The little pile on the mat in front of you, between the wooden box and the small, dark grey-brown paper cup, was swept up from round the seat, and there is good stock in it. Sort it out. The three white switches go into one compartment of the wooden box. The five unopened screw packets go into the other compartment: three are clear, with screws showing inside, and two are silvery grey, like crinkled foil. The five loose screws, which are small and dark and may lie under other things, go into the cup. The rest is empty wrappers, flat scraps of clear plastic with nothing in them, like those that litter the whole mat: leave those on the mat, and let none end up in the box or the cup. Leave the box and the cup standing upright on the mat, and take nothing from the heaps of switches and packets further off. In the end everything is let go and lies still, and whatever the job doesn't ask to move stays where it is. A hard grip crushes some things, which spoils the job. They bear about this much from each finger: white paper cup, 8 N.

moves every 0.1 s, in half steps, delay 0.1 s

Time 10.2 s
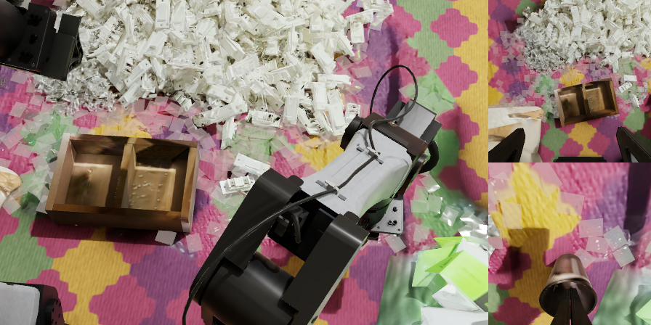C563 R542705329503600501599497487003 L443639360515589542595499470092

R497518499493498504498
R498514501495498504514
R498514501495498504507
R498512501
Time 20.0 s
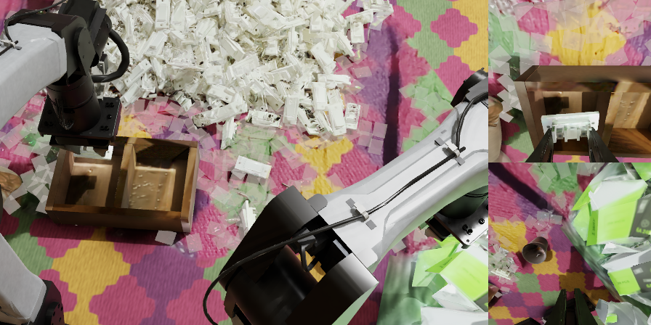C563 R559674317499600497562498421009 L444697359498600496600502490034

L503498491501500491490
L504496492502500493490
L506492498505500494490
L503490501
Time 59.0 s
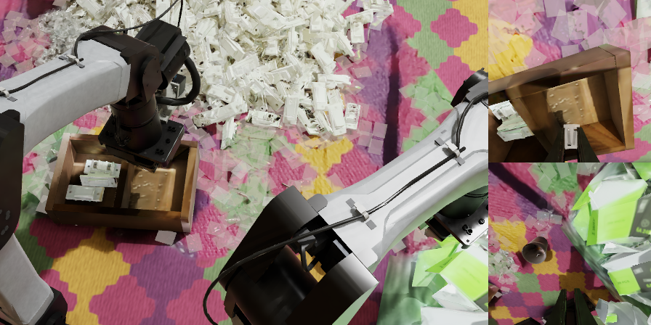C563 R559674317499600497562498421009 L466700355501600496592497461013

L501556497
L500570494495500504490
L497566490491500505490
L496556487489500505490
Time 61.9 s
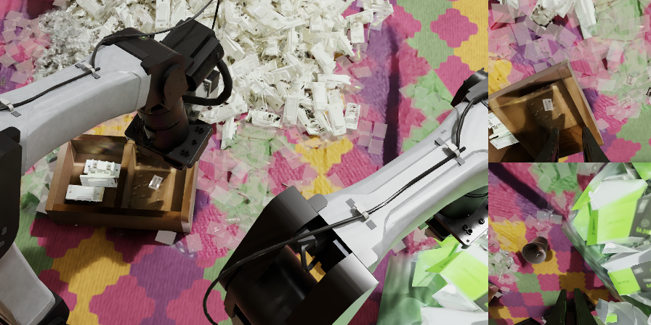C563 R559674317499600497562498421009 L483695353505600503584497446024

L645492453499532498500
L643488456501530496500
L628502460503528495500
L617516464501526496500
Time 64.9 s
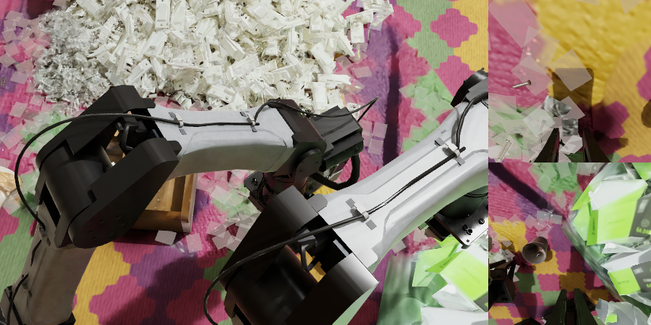C563 R559674317499600497562498421009 L515715339499600497561498421024

L497508499
L497508499
L497508499
L497508499
L497508499
L500504500
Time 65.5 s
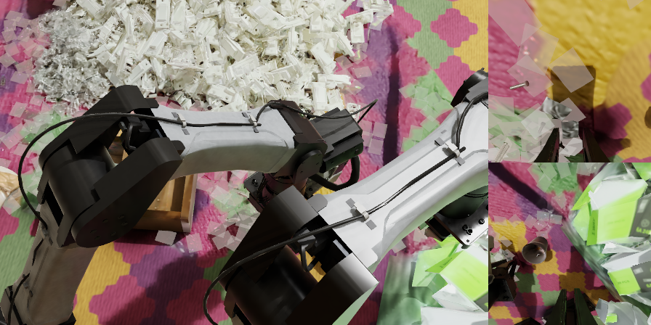C563 R559674317499600497562498421009 L514716339498600497561498421024

hold
hold
hold
L500500500500498500475
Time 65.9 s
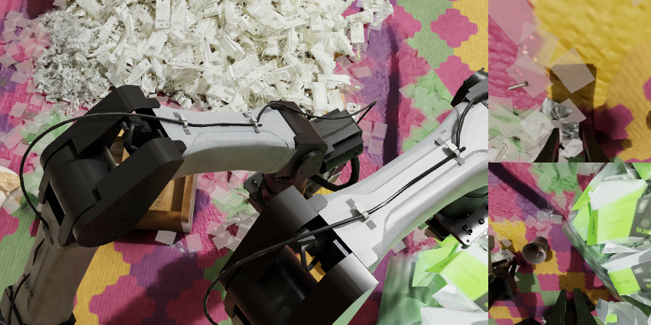C563 R559674317499600497562498421009 L514716339498600497561499421024

L500500500500498500475
L501500502500500500487
L501500502500500500488
L501500502500500500488
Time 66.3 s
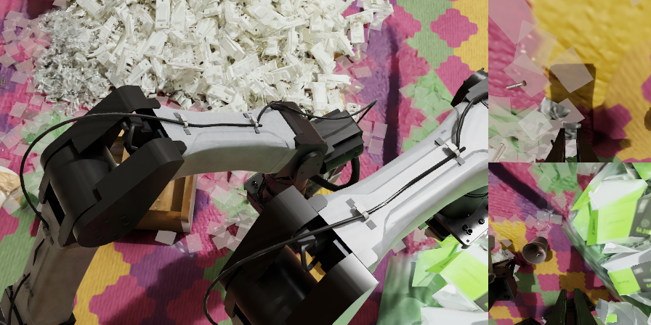C563 R559674317499600497562498421009 L515716339498600496562498422012

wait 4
L503486503501500497490
L508472506504500492490
L513458509507500487490
L516444512510500484490
L513408515509500482490
L510374518509498482490
L486366523510496484490
L460378525508496485490
L422412531507494489490
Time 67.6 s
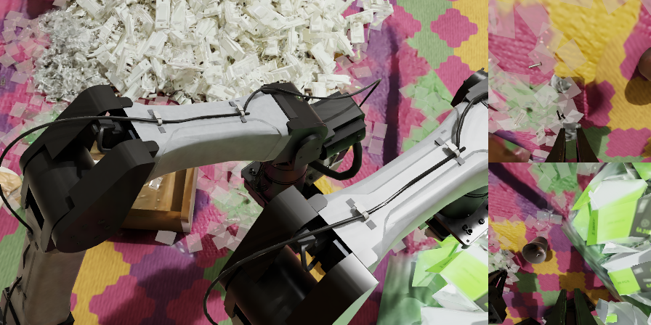C563 R559674317499600497562498421009 L511702339499600497563498422012

L402440535506494492490
L375466528503496497490
L362478526502496499490
L363484524502498499490
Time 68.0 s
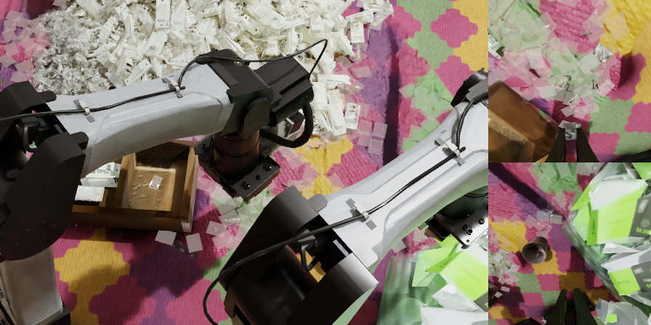C563 R559674317499600497562498421009 L493697345500600497568498427012

L373484523504500499490
L397496517
L414506514504506499490
L442510510505506496490
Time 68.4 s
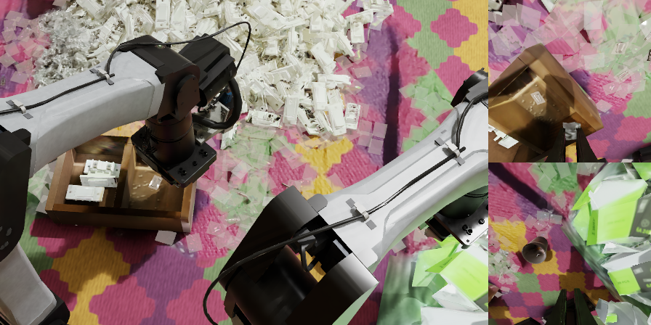C563 R559674317499600497562498421009 L475698348499600495571497430012

L460506506505506496490
L475502501503506497490
L485500498504504499490
L489496499
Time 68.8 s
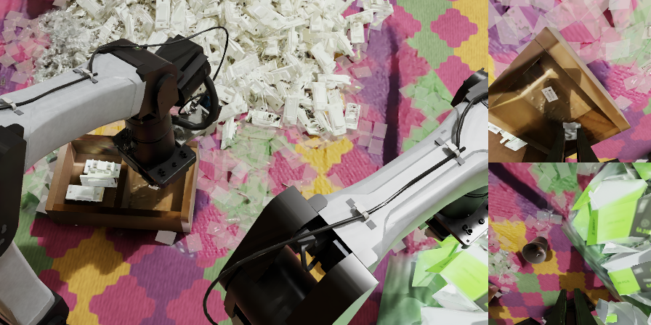C563 R559674317499600497562498421009 L470700349498600494570497429012

L491496499
L492494500
L491494499
L493494498
L493494498
L494492500
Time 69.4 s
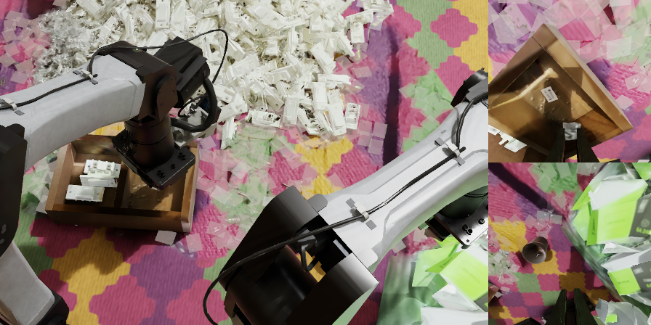C563 R559674317499600497562498421009 L470701348498600494570497428012

L497490503
L499494503
hold
hold
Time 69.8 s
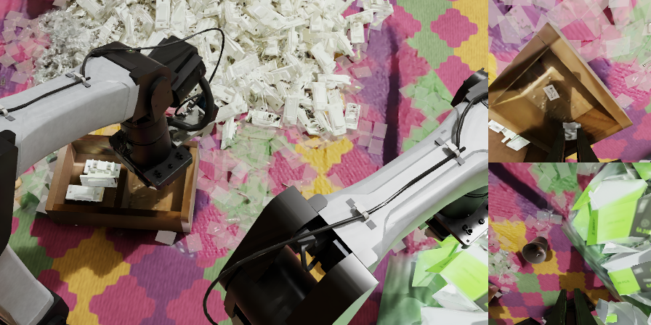C563 R559674317499600497562498421009 L470700348499600496570497428012

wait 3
L497518499
L496536499
L492554496
L494564495
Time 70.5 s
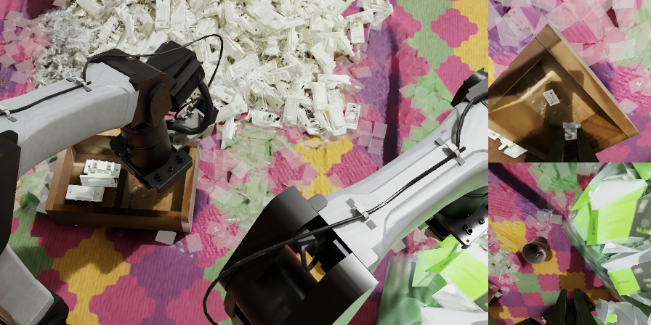C563 R559674317499600497562498421009 L470704349501600498570498428012

L494560494493502504490
L493554490491502505490
L495536491491500505490
L496522493493500504490
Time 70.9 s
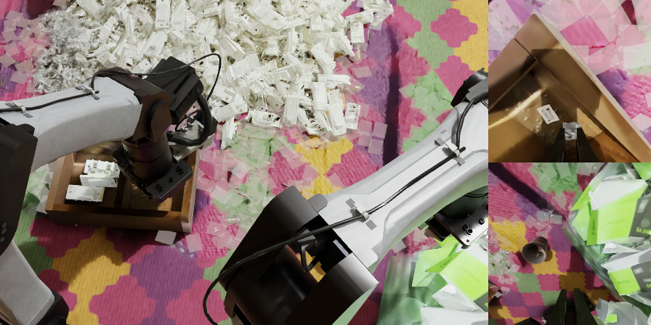C563 R559674317499600497562498421009 L469710349501600498569498428012

L498516494493500504514
L498514494495500504509
L498514494495500504507
L498514494495500504500
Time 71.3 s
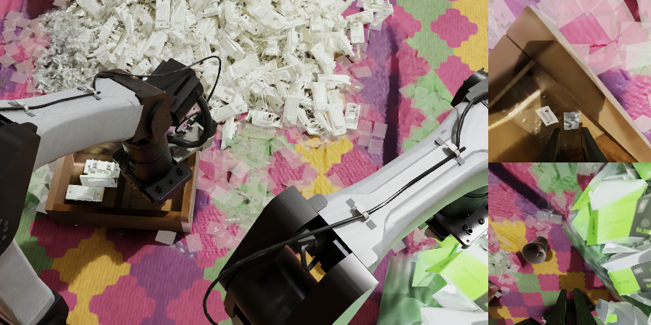C563 R559674317499600497562498421009 L469711349501600498569498428022

L498512494
L499506498
L499504498
hold
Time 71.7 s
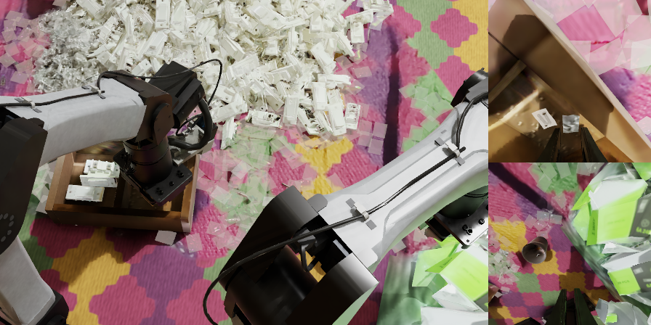C563 R559674317499600497562498421009 L469712348499600496569497428022

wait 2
L503488503503500497500
L507476508508500493500
L509460514514500490500
L512444517521500487500
L515416521521500487500
L515396521515500489500
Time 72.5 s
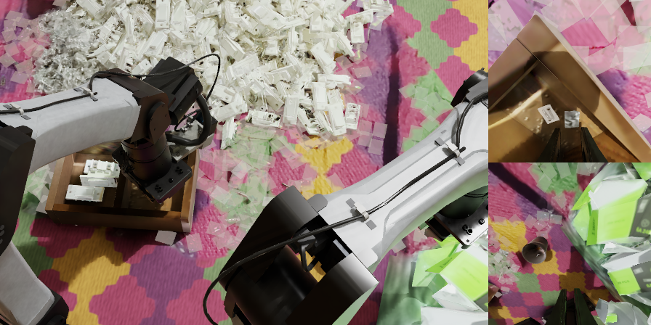C563 R559674317499600497562498421009 L470707350503600502569499428022

L531406520510508493511
L553420523510516493511
L585446511508528493506
L612466503507536496500
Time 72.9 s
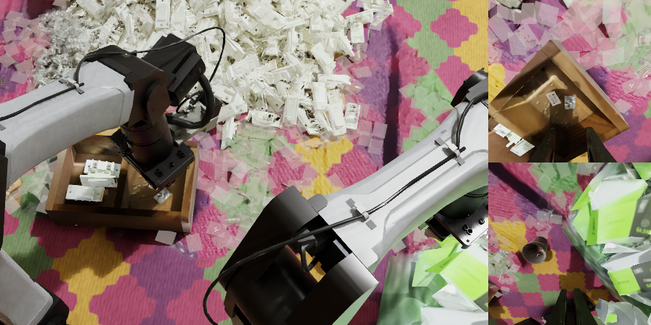C563 R559674317499600497562498421009 L473698350503600502567499425032

L637482497504546499500
L650484491502550499500
L655482494503550497500
L651482493505550496500
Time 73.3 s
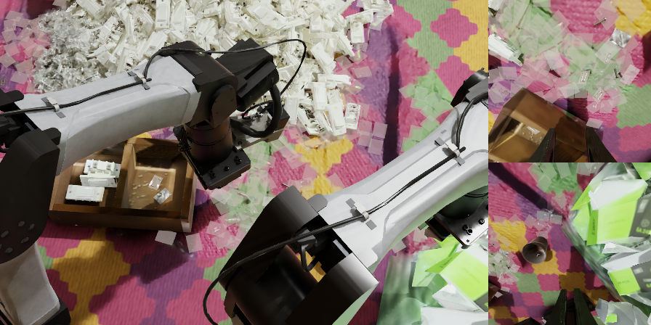C563 R559674317499600497562498421009 L498697349503600501543500410032

L637496495505546496500
L624512493503546497500
L579542492500540500500
L545564490499538503500
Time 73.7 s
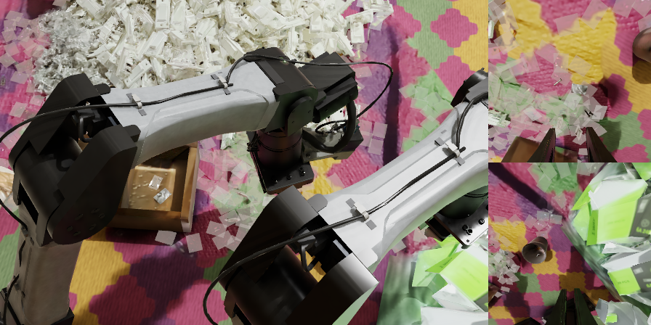C563 R559674317499600497562498421009 L516700348503600501524500403032

L524554495500528500500
L510542493499520503500
L503522489499512503500
L505510490498508501500
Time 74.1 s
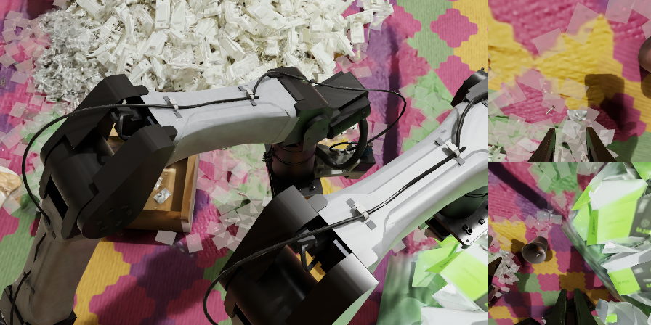C563 R559674317499600497562498421009 L520709348502600501512500401032

L505504490500506500500
L506502492500506500500
L504502492
L504502492
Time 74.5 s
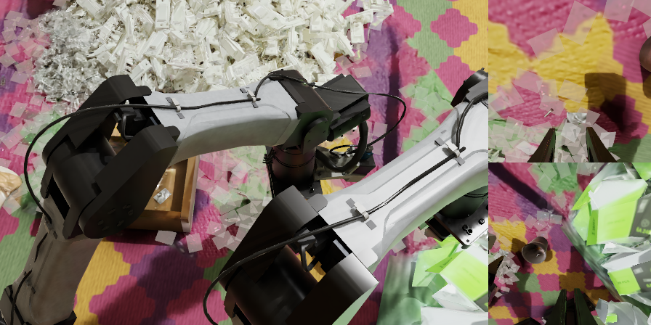C563 R559674317499600497562498421009 L520709348503600501511500401032

L504500492
L503502495
hold
hold
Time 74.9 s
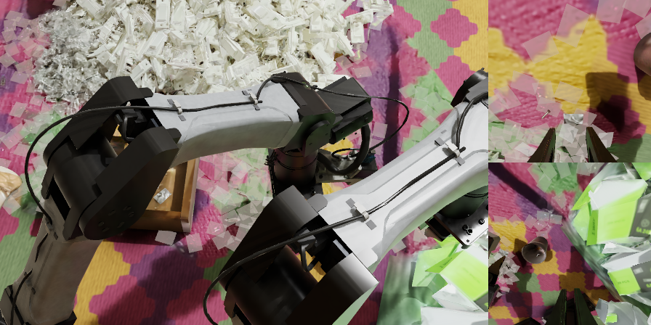C563 R559674317499600497562498421009 L520709347502600501509500400032

hold
L495512497497500503500
L492522496495500506500
L492530496494500508500
L491530497494500508500
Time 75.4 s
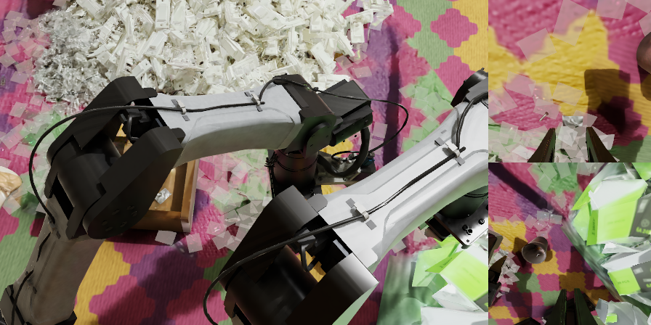C563 R559674317499600497562498421009 L520712346500600499509499400032

L493522498495498506500
L495514497
L496508499499498503500
L497508499
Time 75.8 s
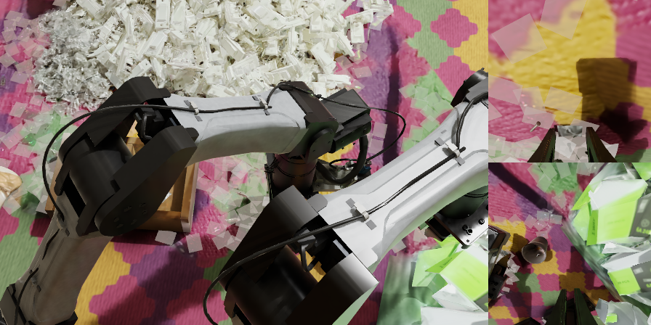C563 R559674317499600497562498421009 L519715346497600497509497400032

L498504501
hold
hold
hold
L500502500498498501468
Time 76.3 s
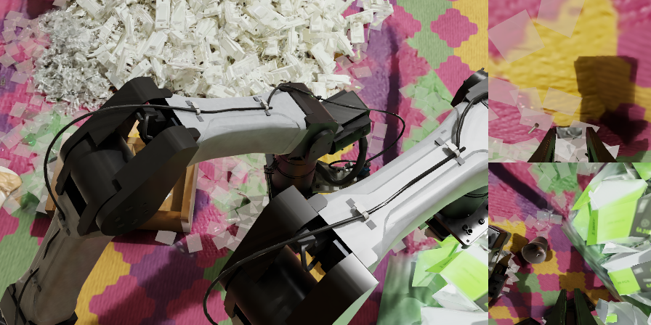C563 R559674317499600497562498421009 L519716346497600497509497400032

L500502500498498501468
L500502500498498501480
L500502500498500501480
L500502500498500501480
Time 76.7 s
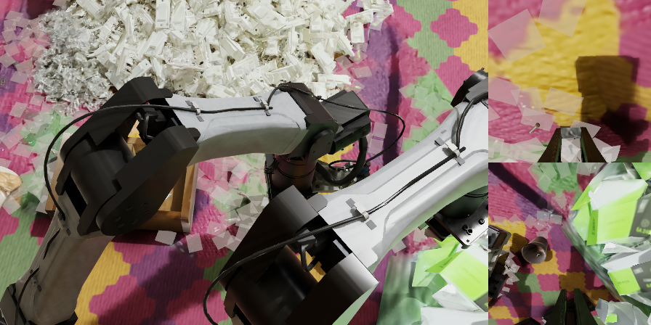C563 R559674317499600497562498421009 L518716346496600497509498400020

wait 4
L505486503501500496490
L508472504504500492490
L512458505505500488490
L515444508508500485490
L512408511509492482490
L507370517509486482490
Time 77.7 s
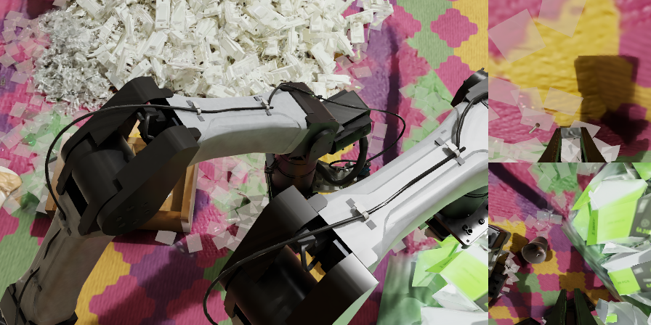C563 R559674317499600497562498421009 L518716345496600496509497400020

L481356520509474482490
L460362527511464482490
L420396531510456486490
L396430530510452491490
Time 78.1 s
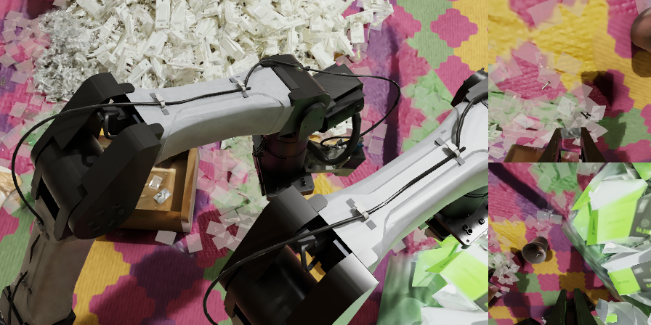C563 R559674317499600497562498421009 L511700347499600497523497403020

L369458522505448496490
L356470522505444496490
L361472524507446496490
L369472524509448495490
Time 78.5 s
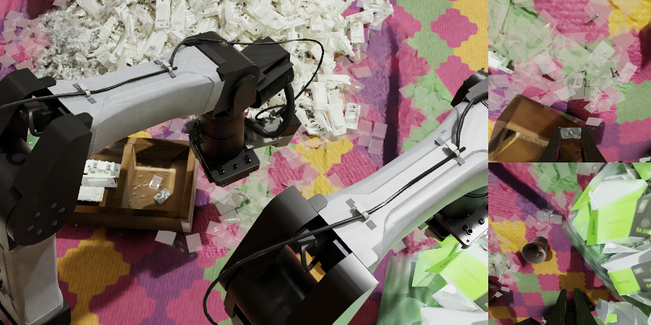C563 R559674317499600497562498421009 L487698350497600493550496414021

L393484520509458495490
L413496516509464495490
L441500512510476497490
L460498506510486497490
